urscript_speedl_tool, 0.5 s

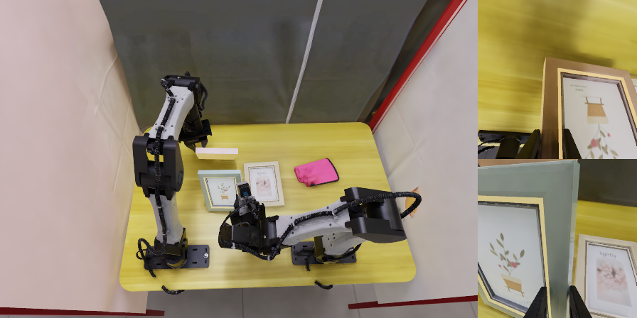R 14 837 327, -22 40 89, 97 -2 25, 20. L -123 807 481, 10 97 -20, 97 -5 25, 21. Camera 944, 1 88 48, 100 -1 0

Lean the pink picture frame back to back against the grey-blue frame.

speedl(in_tool([-0.009, 0.001, 0.009, 0.03, 0.01, 0.00]), a=5) # right
rq_move(255) # right
speedl(in_tool([-0.004, -0.004, 0.024, -0.01, -0.03, 0.01]), a=5) # left
rq_move(255) # left
